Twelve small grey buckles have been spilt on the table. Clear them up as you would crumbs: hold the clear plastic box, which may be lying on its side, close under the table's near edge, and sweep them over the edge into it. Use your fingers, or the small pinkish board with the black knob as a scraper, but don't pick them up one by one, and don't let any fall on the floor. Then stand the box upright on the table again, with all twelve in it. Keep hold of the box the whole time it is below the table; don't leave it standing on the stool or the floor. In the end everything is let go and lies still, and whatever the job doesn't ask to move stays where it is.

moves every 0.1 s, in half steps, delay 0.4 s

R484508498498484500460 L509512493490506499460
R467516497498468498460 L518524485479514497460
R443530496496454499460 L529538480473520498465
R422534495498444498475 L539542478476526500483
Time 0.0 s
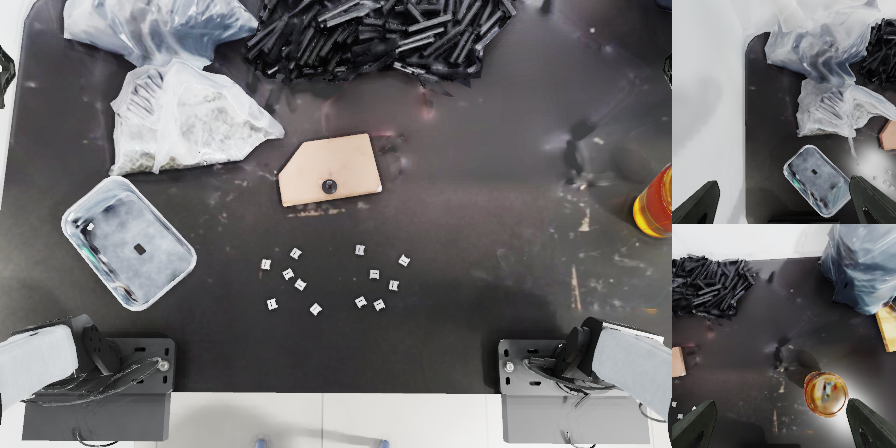C577 R587637320500587550600501498093 L409639322499590545600501500092

R412532495502446500487 L549546473478526501492
R412528491504450499500 L548552467476524501500
R426520491504458501500 L538542470480520503500
R428522490504462501500 L536540468482516505500
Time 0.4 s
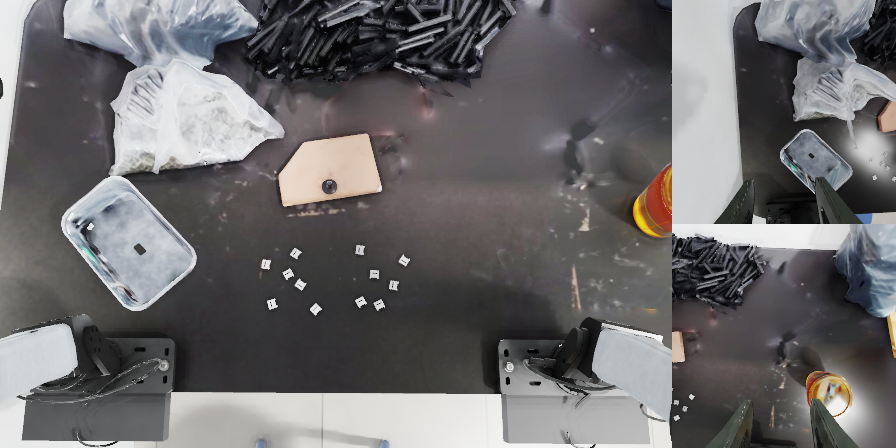C577 R581643320493590544599500515030 L412645318503595531600499494036

R422526493504462501500 L539540466485516506500
R418530490504464501500 L541542462485516508500
R420530489502466502500 L539536460487512508500
R422532489502466502500 L537534460487512510500
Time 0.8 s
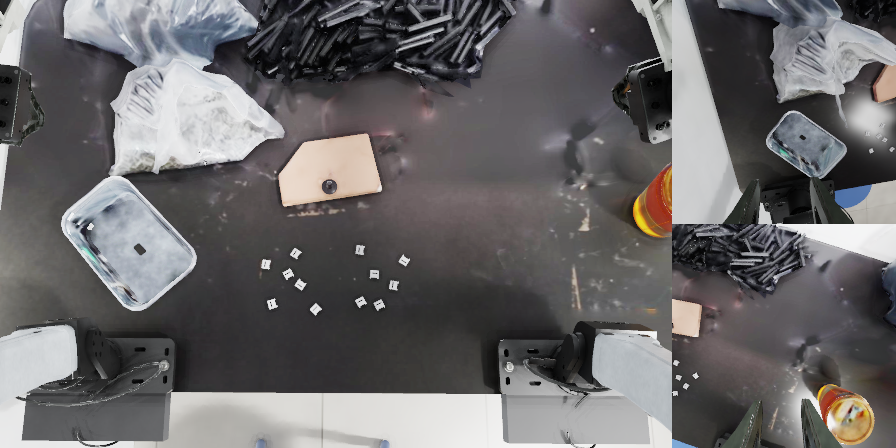C577 R569649319484590541593499538029 L419653313506598517598497483036

R422532491502466502500 L537534462487510510500
R446520492502478502500 L525522474493506507500
R446522492500476502500 L524522472493504507500
R439528495500474502500 L528524468491506509500
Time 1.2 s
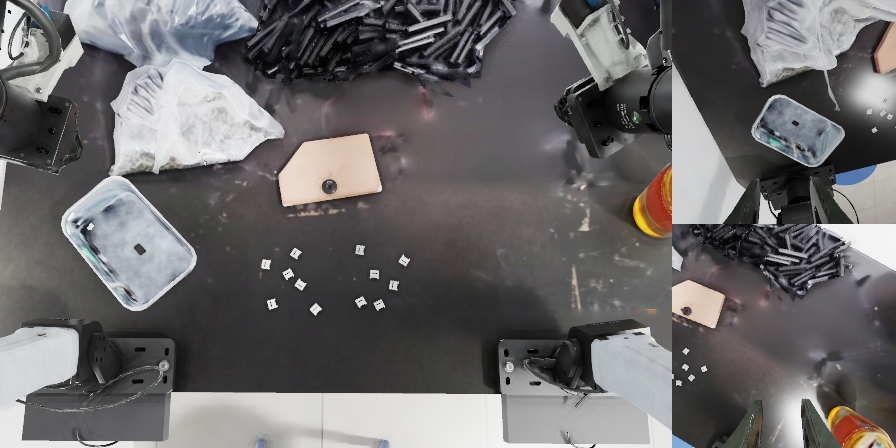C577 R555656318477590536583499555029 L427661307504600505596498472036

R424540493500468500500 L537532462490510512500
R444532492498476500500 L525522474493506509500
R444532492498476500500 L523522474493504509500
R437534495500472500500 L526524472492506511500
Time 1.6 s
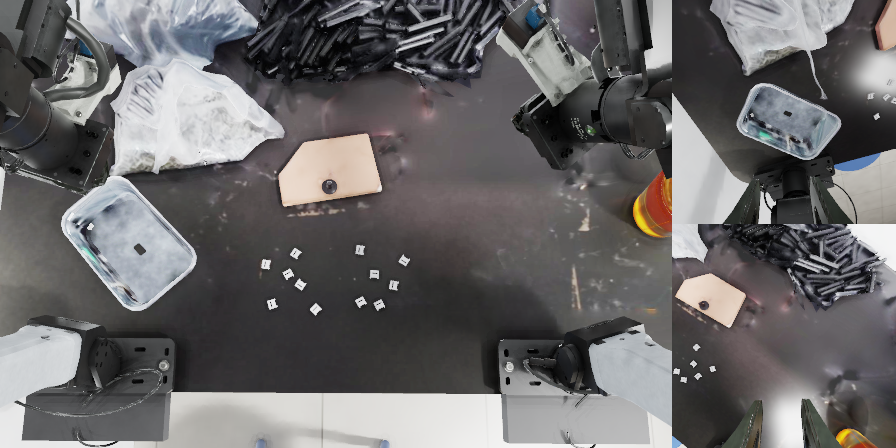C577 R546660317472590534575499566029 L432666302500600497594499466036

R424542491498466500500 L535532465488510514500
R446534492498476498500 L525526474492506511500
R446532492498474500500 L521526475492504511500
R436534493500470502500 L524528472490506514500
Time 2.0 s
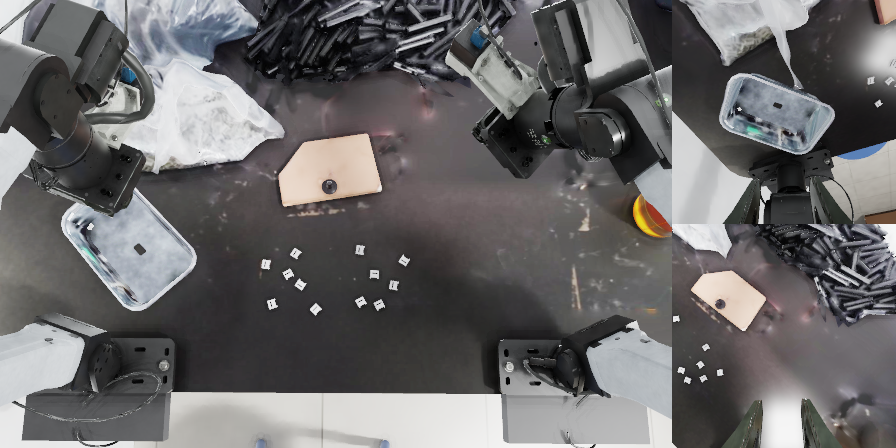C577 R536666316468590529565499576029 L437670297495600492592502460036

R424546489498466500500 L532532467488510516500
R443536486496474501500 L521524477492506513500
R443536486496472503500 L517524479494506513500
R436536491499468504500 L519528477494508515500
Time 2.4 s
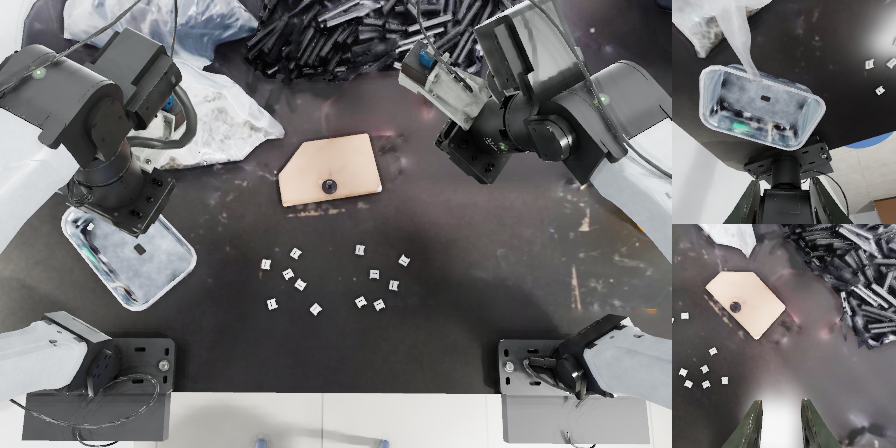C577 R528671316466591525556498583029 L441674292489599487589504455036

R425546487496464503500 L524534470490512518500
R427554482494460501500 L522540472491512520500
R425550485496458503500 L521542475493514519500
R432540488499460504500 L515538480494512517500
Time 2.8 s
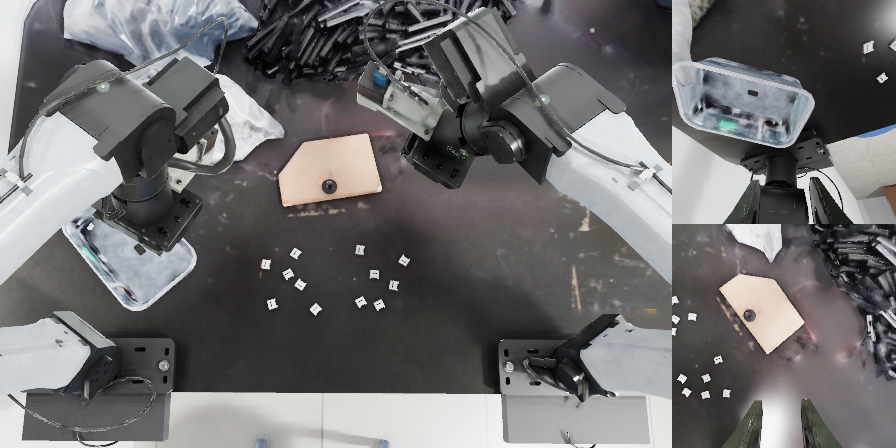C577 R517678315463591519542498591029 L446678287480596481585507447036

R436532491501460506500 L508538485497512519500
R441522496501462508500 L504536489498512516500
R445516500503464508500 L501534490498512516500
R450510501503470510500 L499528492498510514500
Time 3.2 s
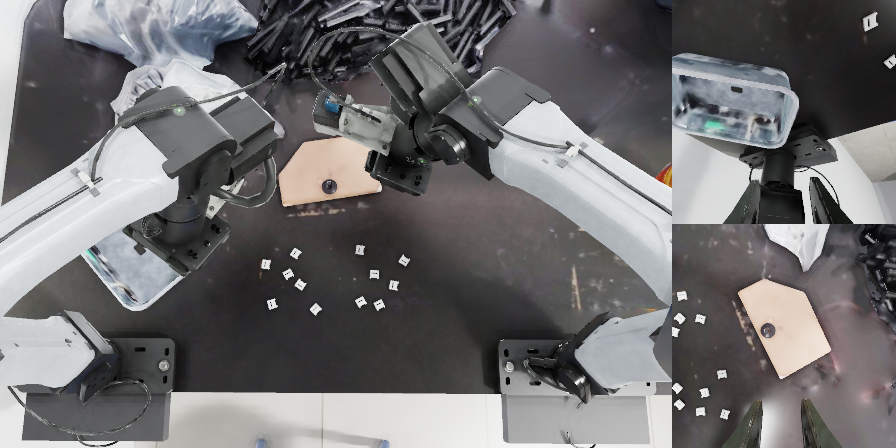C577 R507690313463593509525501597029 L450684282469592477578511439036

R458506500503478510500 L495524497500510514500
R464502501501486510500 L496522499500508512500
R468502503501490510500 L494520499501508510500
R470502502501492508500 L494520499501508510500
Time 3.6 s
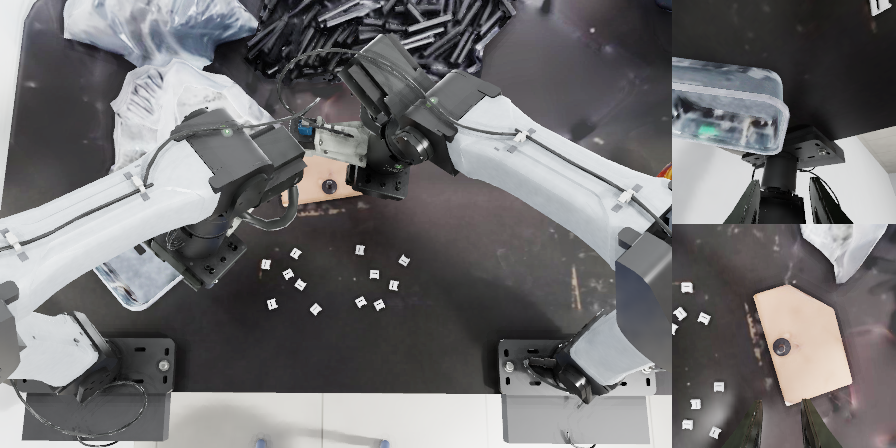C577 R502696312463593502509501600029 L450689280460589477573515434036

R474506500501494506500 L494518499501508510500
R475508498499494506500 L494518499499510510500
R477508497499494506500 L494518499501510510500
R481506495499496504500 L496514501501508506500
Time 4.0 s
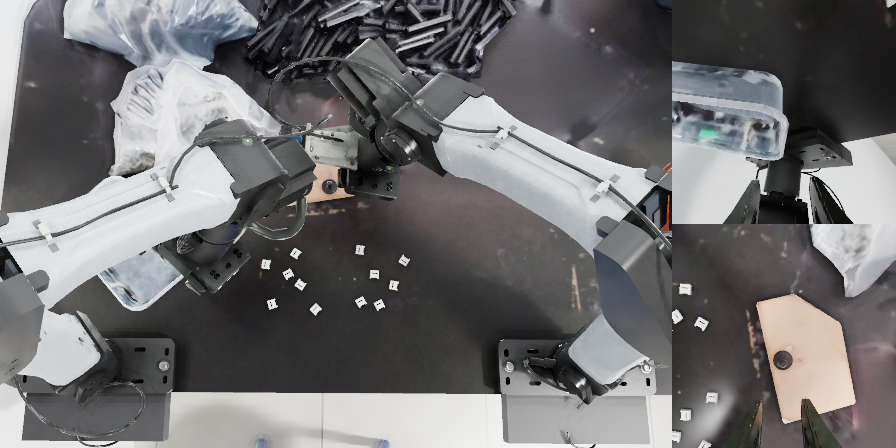C577 R500699312462592502506500600029 L450692280455587477570518431036

R485504494497496505500 L498508500501506504500
R487502494497496505500 L498506502
R489502496 L500506502
R487500496497496505500 L500506502
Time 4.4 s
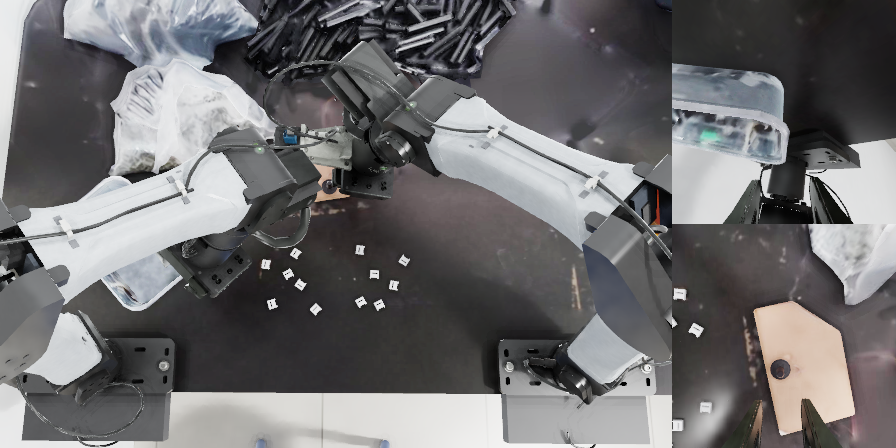C577 R498700313461592502505500600029 L449694279451584478567520428036

R487500496497496505500 L500506502
R489500496
R490496497
R492494499
R496496501
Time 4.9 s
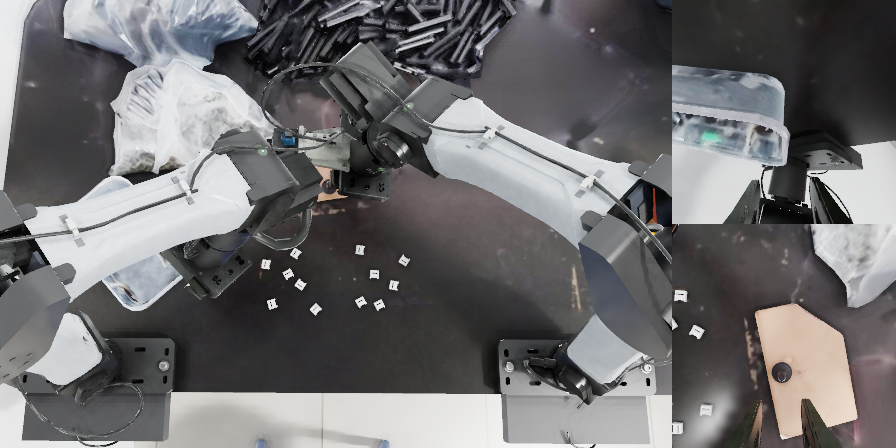C577 R498701312461592501504501600029 L449695280450584479566521428036

R496496503
R496496503
R499496504
R499496504
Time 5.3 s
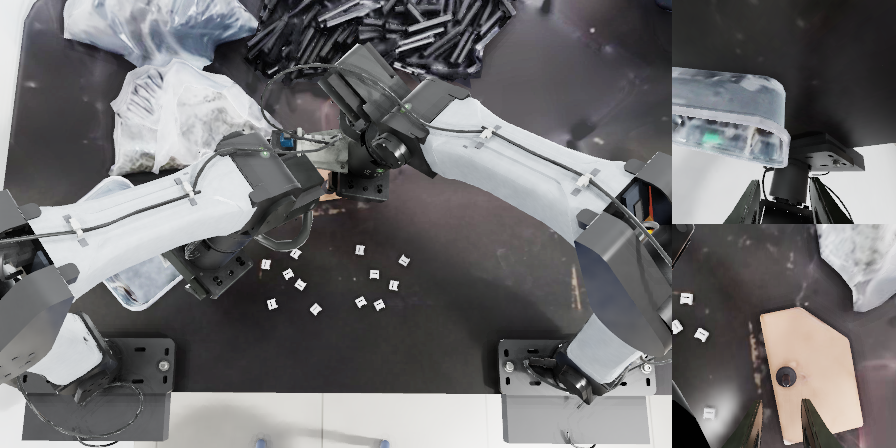C577 R497701312459591500503502600029 L449695280450584479566521428036

R499496504
hold
hold
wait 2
R494518503502502500500 L492520497
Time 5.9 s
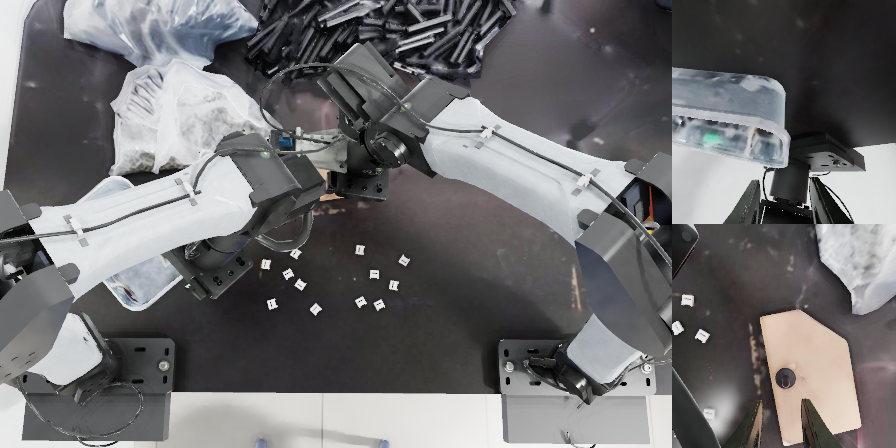C577 R496700312459591500502501600029 L449695280450584479565521427036

R489536506 L483542494
R494550501 L472552488
R507558493497502494500 L466550487
R516554488497502492500 L468540490
R518548485495502493500 L473532494
R518536485497502492500 L482518499
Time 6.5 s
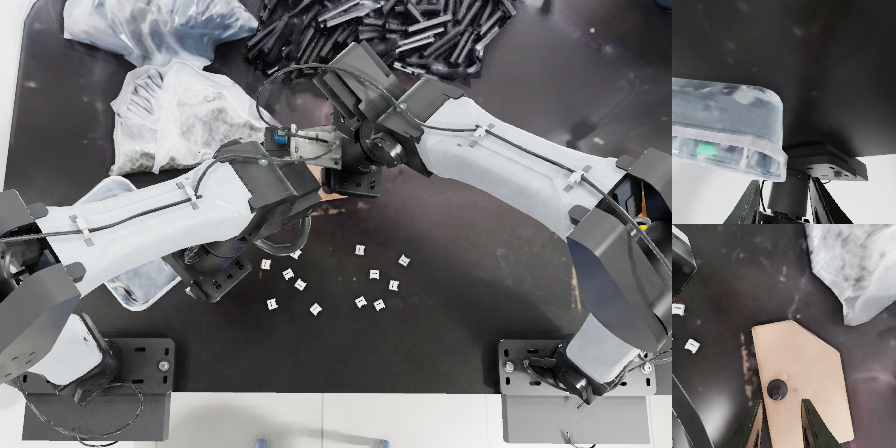C577 R493703314456590502502498600029 L447702279450585480565521427036

R516526488497502492500 L488508500
R516522488497502492472 L494502503502496500464
R514520488497502492472 L497500505502496500464
R515520490497504492492 L497498505502496500488
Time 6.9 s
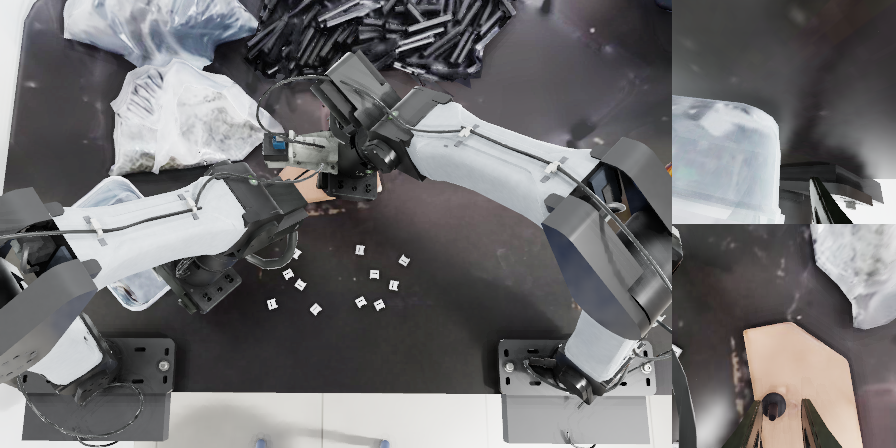C577 R493708314456590502502498600029 L443708276450584480564521426036

R515518490497504494500 L499498504502496500494
R515516490497502494500 L498498502502496500494
R515516490497502494500 L498498502502498500494
R509498495 L502488500
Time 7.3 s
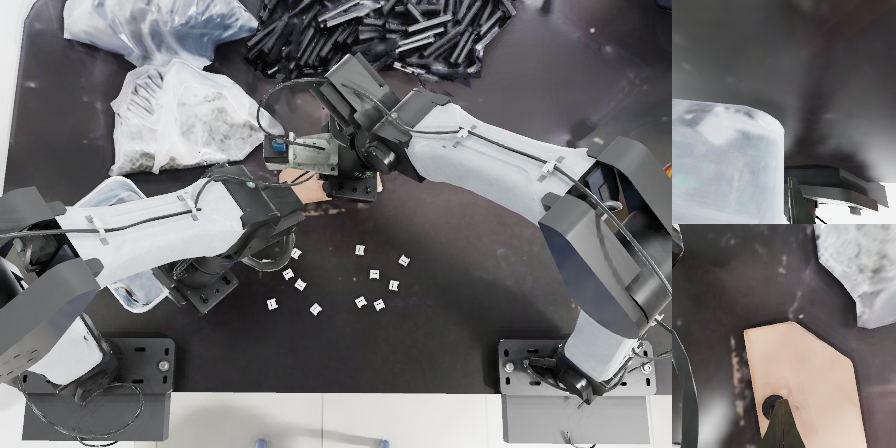C577 R493708314457590502501499600000 L443708276449584480564521426006

R504480497 L506476497
R498458498 L520454483
R493438505 L539438476
R482436515505500509500 L544452483507498491494
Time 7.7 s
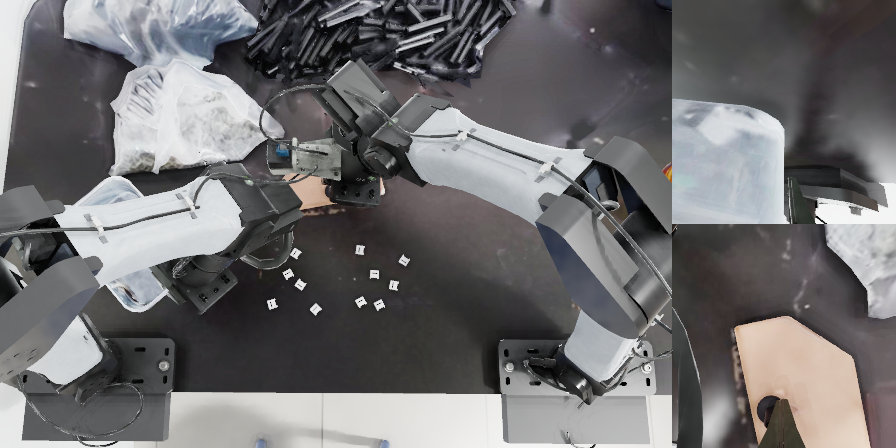C577 R495710313459591502502499600000 L442708277449584480565521427006

R475436520510500513500 L537474493506494489494
R477446520510500513500 L523488495503494492494
R480450517510500513500 L520490495501496494494
R480452517510500513500 L520490495501496494494
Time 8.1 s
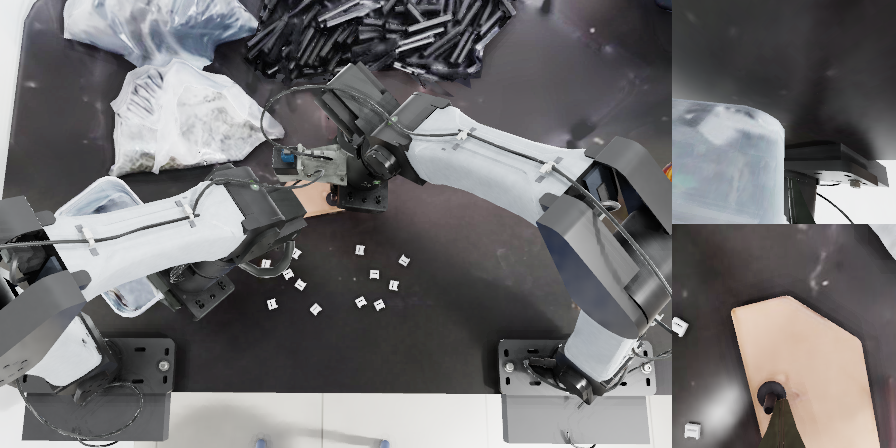C577 R498710310465593497502504600000 L443701274446582481562523425006

R480452517510500513500 L518490497501496494494
R482458515508500511500 L516492498501498494494
R487474508505500507500 L510494499
R494492501 L506496497
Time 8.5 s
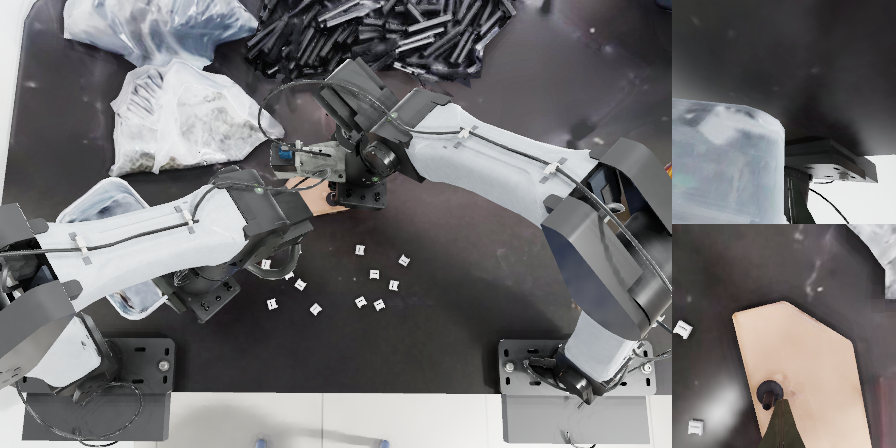C577 R497708311464593498502503600000 L444701274447582480564523426006

hold
hold
hold
hold
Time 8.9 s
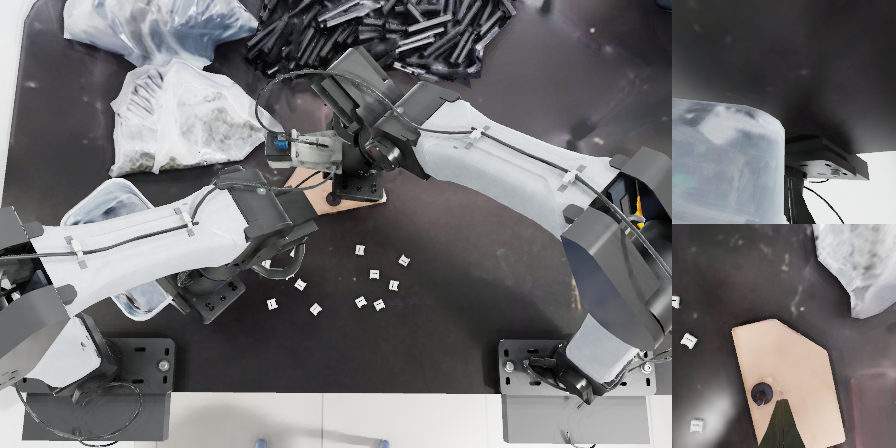C577 R495703313459591502503499600000 L446700273449584480565522427006

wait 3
R506500483498496500528
R513496466498492498528
R513508468498492498517
R513522476498494498500
R512542486497496496500
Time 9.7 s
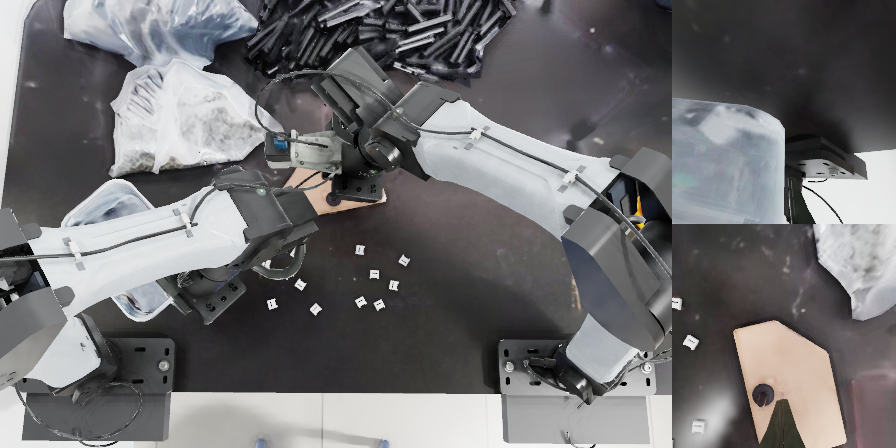C577 R495703313459591502502499600011 L446700273449584480565522427006

R512554488497496494500
R512554488495496495500
R516558486493496493500
R516554486493496491500
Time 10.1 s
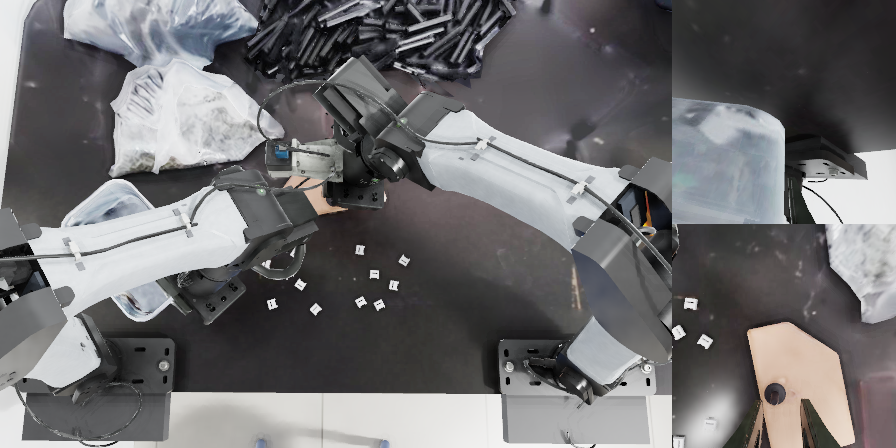C577 R495703310457590501500499600028 L446700273449584480565522427006

R516544488493496491500
R517536489495498491472
R515534490495498491472
R515534490495498491492
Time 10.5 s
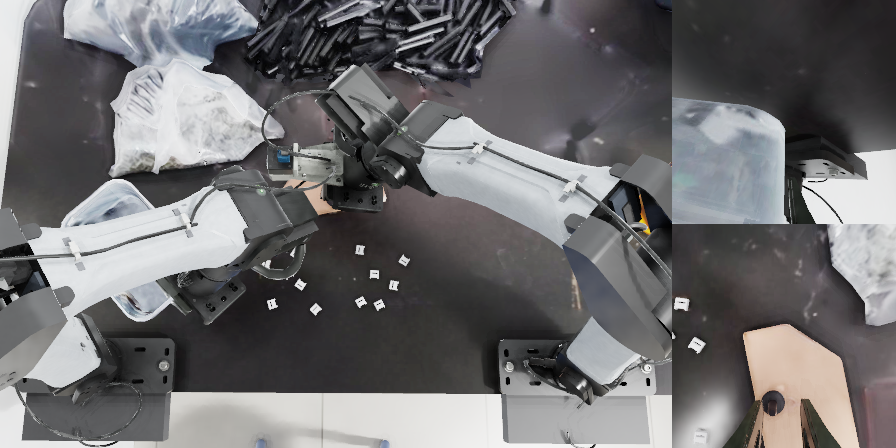C577 R494706310456590502500498600028 L446700273449584480565522427006

R515534490495498491500
R515530490495498493500
R511520494497498494500
R509504495
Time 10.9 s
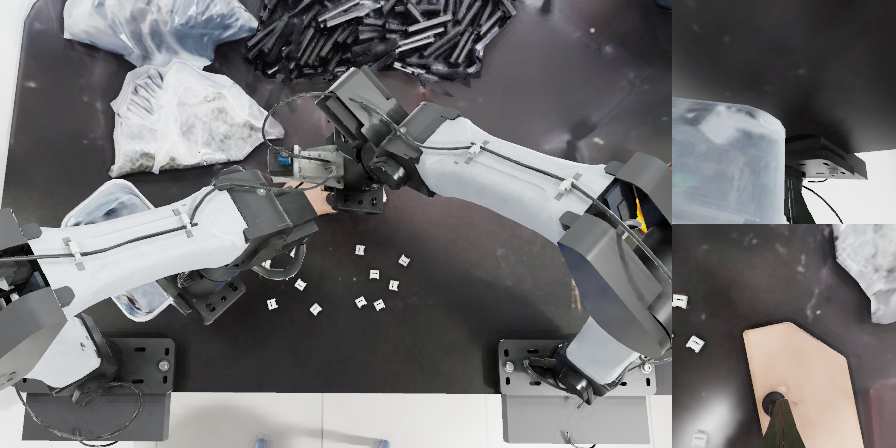C577 R494707310456590501500499600000 L446700273449584480565522427006

R506484499
R502460502
R495440509
R486438516507500507500
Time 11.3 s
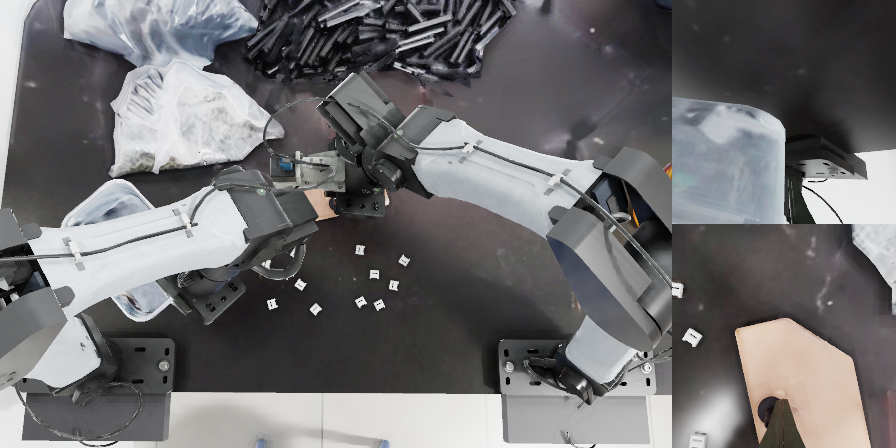C577 R496710308459591499499501600000 L446700273449584480565522427006

R479440523512500512500
R481448521512500512500
R483452519510500511500
R483454519510502511500
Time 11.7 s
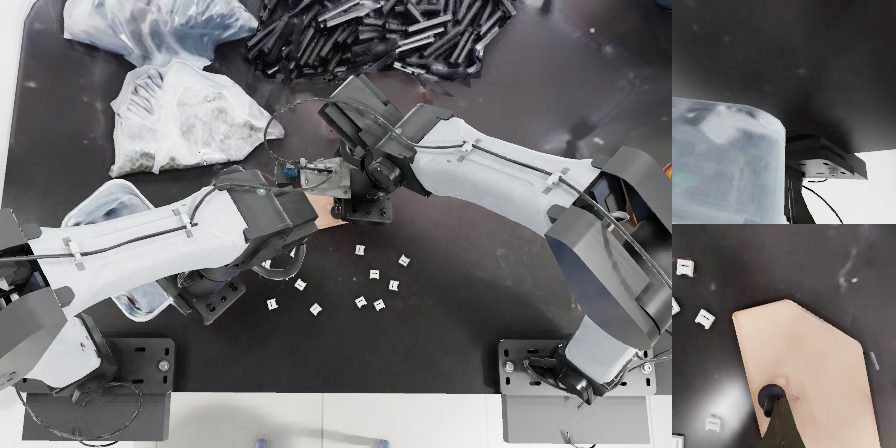C577 R499710305464593494499506600000 L446700273449584480565522427006

R483454519510502511500
R486460516509502509500
R492476511505502505500
R499492504
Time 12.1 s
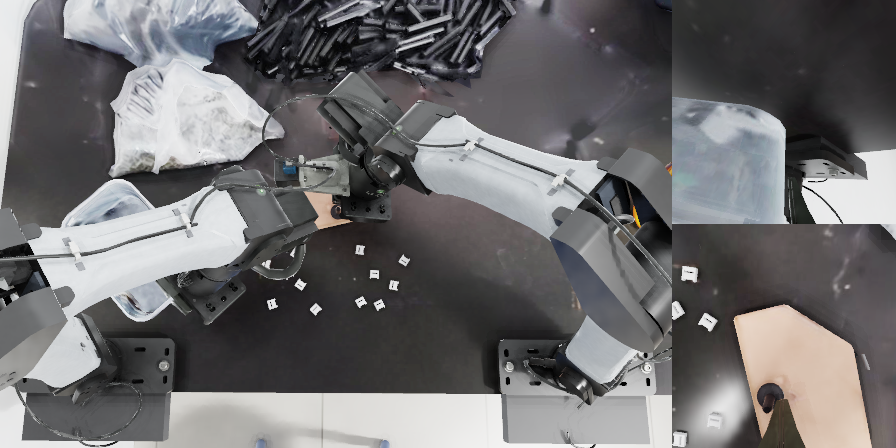C577 R498708306463593495498505600000 L446700273449584480565522427006

hold
hold
hold
R500502500500500500528 L503496493500514498494
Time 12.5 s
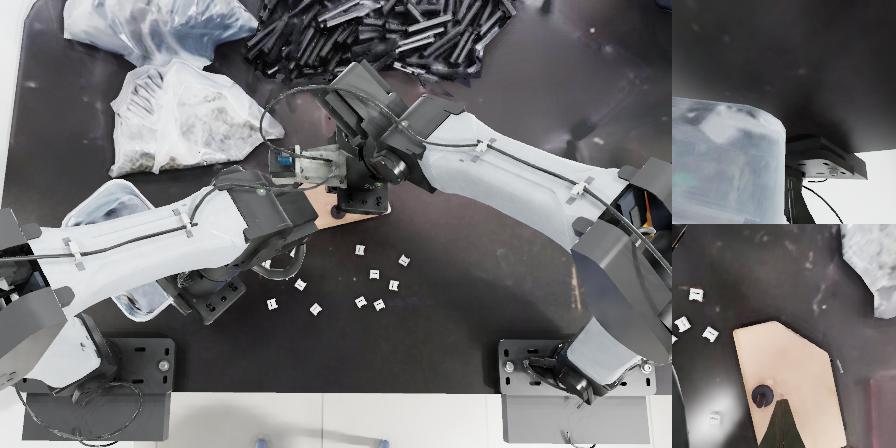C577 R496703308459591499498500600000 L446700273449584480565522427006

R500502500500500500528 L508492485499530494494
R500502500500500500517 L514486472499542492494
L513484464497546494494
R501502496 L516482457497548496494
R503502493 L520482455498548498494
R506502487500498500500 L527484450497546496494
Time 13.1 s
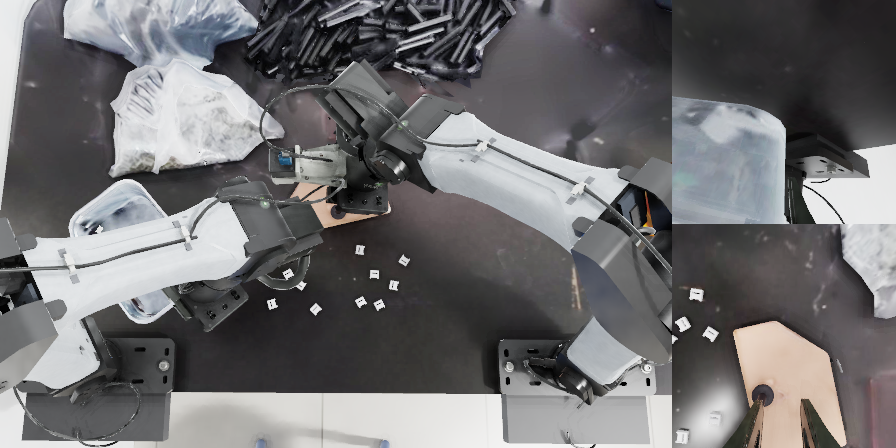C577 R496703308459591499498500600028 L448698271451586487556520420006

R510502482 L534486444497546494494
R513504476500496498500 L537490438497544494494
R512508472498494498500 L539492432497544494494
R512512474498494498500 L538496430497542496494
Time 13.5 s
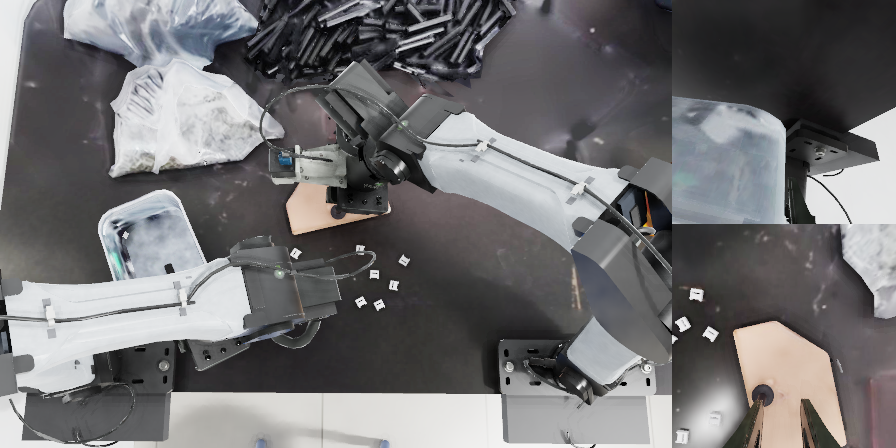C577 R496703308459591499498500600028 L452695262450586500531519407006

R511512476 L536502428500540500494
R509516478 L536508428500540502494
R506520483 L536510428502540502494
R506526485 L536512428502540502494
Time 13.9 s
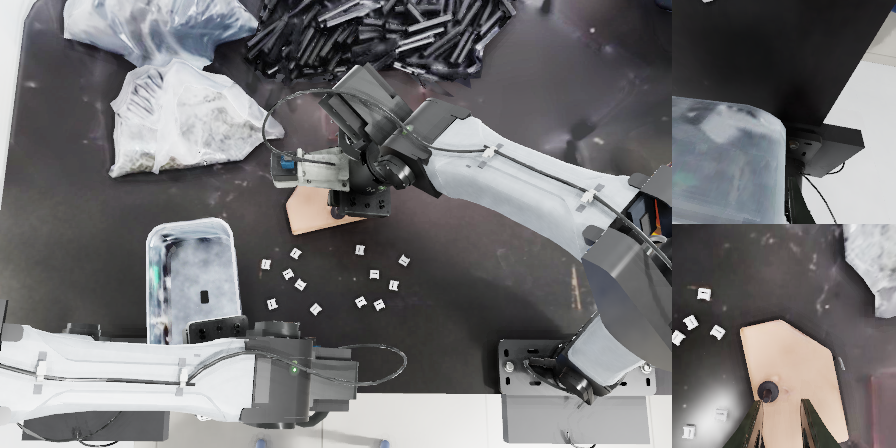C577 R497702306459591499498500600028 L458693251457589513504516401006

R506530485 L538516430502542502494
R506534485 L537518432502542502494
R508538485495496497500 L539520434502544502494
R508540483495496497500 L539522438504548501494
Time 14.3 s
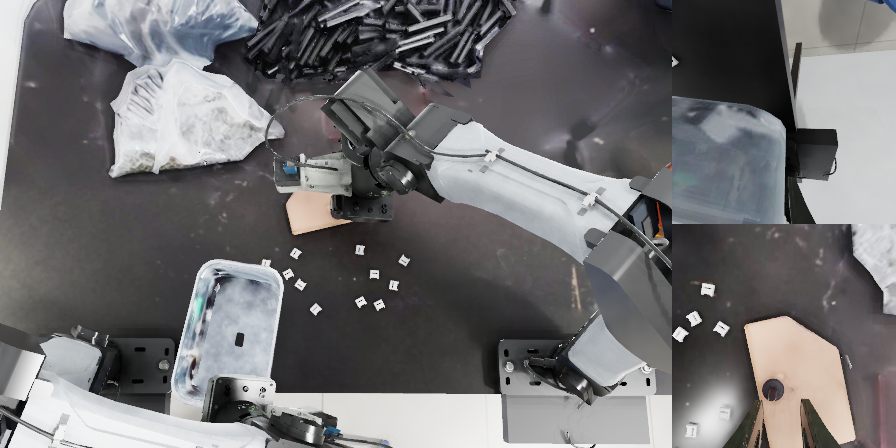C577 R497703306458591499497500600028 L464693238462590523479516404006

R510542482495496495500 L540524442506550501494
R511544480493496493500 L539528448508552501494
R510544482493496493500 L542532453508552501494
R510542482493496493500 L541542462508552501494
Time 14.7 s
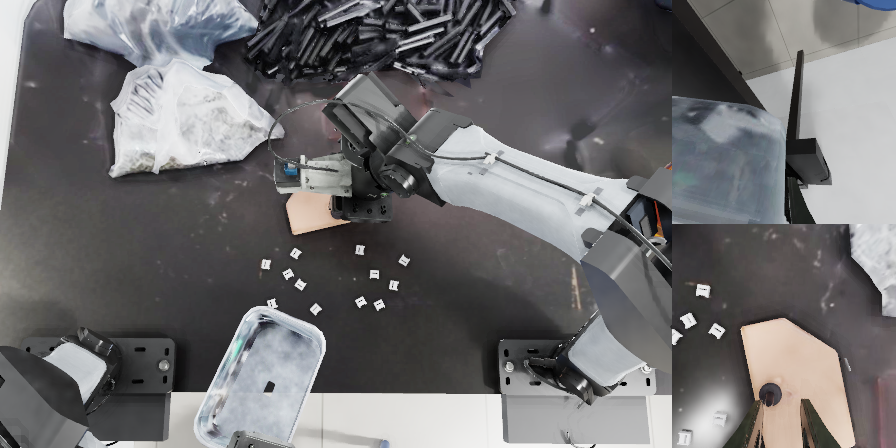C577 R497704306457590501497498600028 L470694225469590530457515411006

R512540482493496493500 L542548468508552501494
R511536480493496495500 L540560480510554501494
R509536480493496495500 L539568490510556501494
R511534480493496493500 L537578507512556500494
